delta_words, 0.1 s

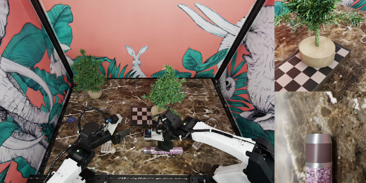R 94 764 286, -48 88 2, 2 -1 100, 62. L -63 668 337, 76 25 60, 62 -1 -79, 61. Camera 880, 0 77 64, 100 0 0

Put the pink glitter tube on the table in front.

R right 4 up 4 near 2 tipnear 1 tipright 1 open 1 L right 0 tipaway 0 close 1
